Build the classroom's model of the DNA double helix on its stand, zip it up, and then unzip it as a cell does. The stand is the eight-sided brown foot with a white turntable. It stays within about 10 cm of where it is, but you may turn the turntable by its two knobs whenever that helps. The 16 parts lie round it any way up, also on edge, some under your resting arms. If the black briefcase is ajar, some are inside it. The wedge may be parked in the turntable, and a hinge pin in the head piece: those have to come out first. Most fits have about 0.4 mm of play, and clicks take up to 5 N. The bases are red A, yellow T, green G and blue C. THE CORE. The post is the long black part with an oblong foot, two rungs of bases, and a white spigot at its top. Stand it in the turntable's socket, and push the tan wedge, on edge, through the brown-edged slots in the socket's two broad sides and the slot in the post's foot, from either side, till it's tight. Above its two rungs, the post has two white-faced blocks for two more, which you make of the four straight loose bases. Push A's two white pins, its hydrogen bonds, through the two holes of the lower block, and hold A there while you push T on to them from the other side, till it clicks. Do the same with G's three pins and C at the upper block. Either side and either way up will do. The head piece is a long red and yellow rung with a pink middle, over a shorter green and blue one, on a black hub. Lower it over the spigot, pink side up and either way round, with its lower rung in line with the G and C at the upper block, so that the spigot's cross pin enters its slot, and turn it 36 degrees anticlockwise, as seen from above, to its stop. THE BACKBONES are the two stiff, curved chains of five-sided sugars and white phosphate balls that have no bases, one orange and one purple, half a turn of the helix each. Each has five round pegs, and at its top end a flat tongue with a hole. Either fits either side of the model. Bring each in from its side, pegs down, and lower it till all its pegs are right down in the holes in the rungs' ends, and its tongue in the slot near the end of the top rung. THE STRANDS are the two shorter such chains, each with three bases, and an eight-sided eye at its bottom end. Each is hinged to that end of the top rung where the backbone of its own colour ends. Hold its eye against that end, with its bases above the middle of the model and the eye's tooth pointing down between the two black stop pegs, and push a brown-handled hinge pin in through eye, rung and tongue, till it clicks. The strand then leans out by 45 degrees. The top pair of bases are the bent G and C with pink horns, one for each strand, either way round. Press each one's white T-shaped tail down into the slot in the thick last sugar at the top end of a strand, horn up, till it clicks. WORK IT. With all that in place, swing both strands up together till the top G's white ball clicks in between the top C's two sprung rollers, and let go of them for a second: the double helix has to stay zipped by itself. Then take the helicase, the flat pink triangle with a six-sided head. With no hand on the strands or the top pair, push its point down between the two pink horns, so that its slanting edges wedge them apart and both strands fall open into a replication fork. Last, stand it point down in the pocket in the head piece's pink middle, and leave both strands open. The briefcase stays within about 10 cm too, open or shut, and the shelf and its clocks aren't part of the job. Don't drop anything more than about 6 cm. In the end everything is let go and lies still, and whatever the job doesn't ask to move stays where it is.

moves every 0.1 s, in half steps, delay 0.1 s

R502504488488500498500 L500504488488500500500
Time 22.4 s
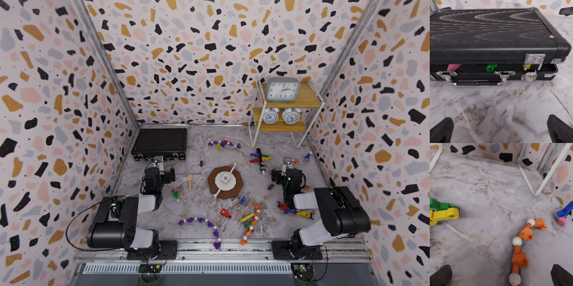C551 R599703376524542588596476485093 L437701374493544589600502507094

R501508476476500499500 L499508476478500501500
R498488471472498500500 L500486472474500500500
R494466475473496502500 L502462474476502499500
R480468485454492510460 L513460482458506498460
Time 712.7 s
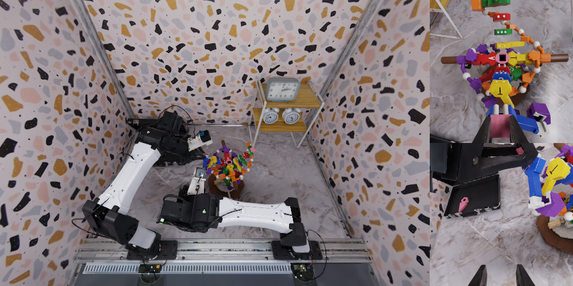C551 R482654327485554583595530498027 L493647354569569520522506403019

L504498501
L504498501
L504498501
L504498503
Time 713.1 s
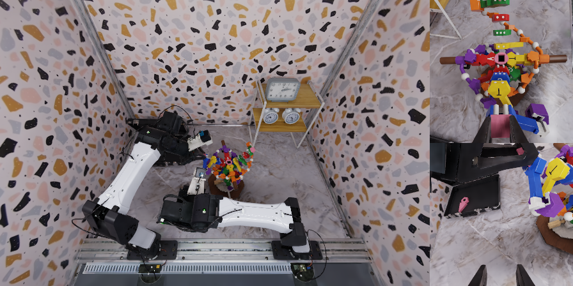C551 R482654327485554583595530498027 L493647354570569519521505402019

hold
hold
hold
hold
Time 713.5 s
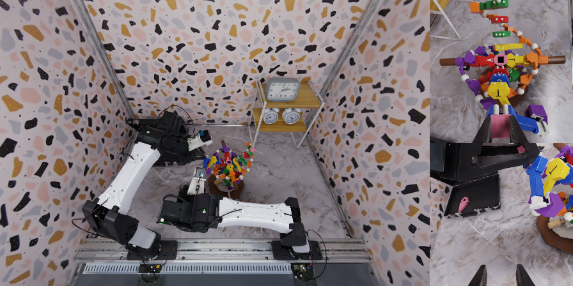C551 R482654327485554583595530498027 L493646354570568519521505402019

hold
L501502508496502501490
L502502512492506503490
L503506510492506503490
L500514500492506503490
L497516490492504503490
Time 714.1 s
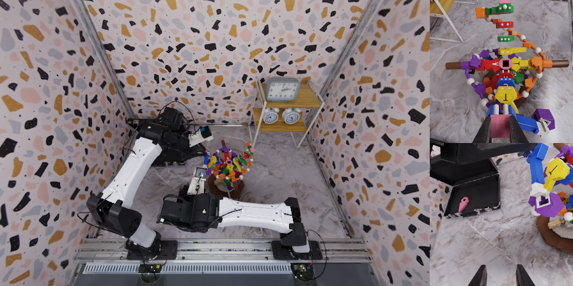C551 R482654327485554583595530498027 L494645357571569517520504402019

L497510490493504503490
L497510492
L497510493
L499510496
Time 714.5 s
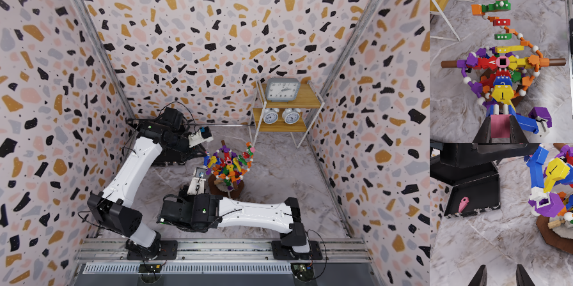C551 R482654327485554583595530498027 L494645356571569516519503402019

L498508498
L500504500
hold
hold
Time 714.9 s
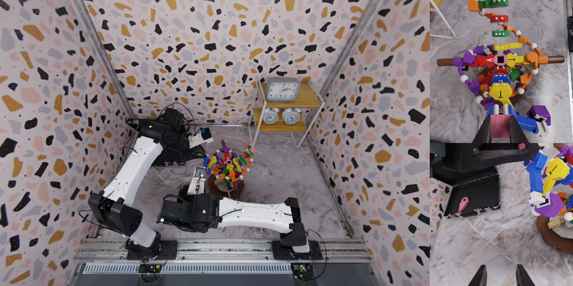C551 R482654327485554583595530498027 L494647356570570514518501402019

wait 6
L500502502
L502506502502498502490
L504506503500500502490
L506508503
L506510501
L508508501
L508510503
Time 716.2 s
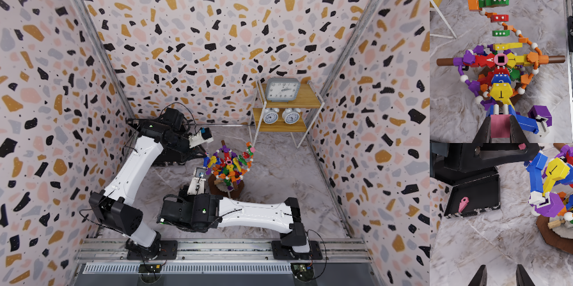C551 R482654327485554583595530498027 L494647356570570514518501402019

L508510503498500502490
L508512503
L508514501
L508510499
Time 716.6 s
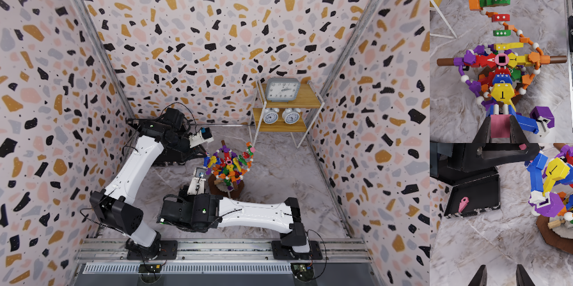C551 R482654327485554583595530498027 L494647357570570514518501402019

L508508499
L506508499
L506508499
L508508499
L506508499
L504508501
L500508502
